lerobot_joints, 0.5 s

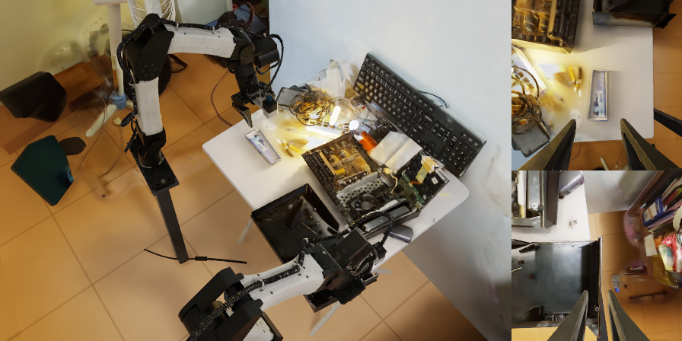R joints 6 67 35 -32 3 5, 264 -292 81, 45 -1 -89, 0 -100 2, 27. L joints -2 97 71 -59 24 82, 316 228 114, 7 -42 -91, -100 -9 -3, 61. Camera -123 -546 1129, 28 50 -82, 87 -49 -1
{"right_j1.pos": 5.9, "right_j2.pos": 66.8, "right_j3.pos": 35.1, "right_j4.pos": -31.6, "right_j5.pos": 3.3, "right_j6.pos": 5.0, "right_grip.pos": 29, "left_j1.pos": -2.3, "left_j2.pos": 96.7, "left_j3.pos": 70.9, "left_j4.pos": -58.7, "left_j5.pos": 24.3, "left_j6.pos": 81.8, "left_grip.pos": 65}

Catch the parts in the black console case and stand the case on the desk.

{"right_j1.pos": 5.7, "right_j2.pos": 64.1, "right_j3.pos": 40.7, "right_j4.pos": -39.6, "right_j5.pos": 3.4, "right_j6.pos": 5.2, "right_grip.pos": 30, "left_j1.pos": -2.3, "left_j2.pos": 96.7, "left_j3.pos": 70.9, "left_j4.pos": -58.7, "left_j5.pos": 24.3, "left_j6.pos": 81.8, "left_grip.pos": 66}
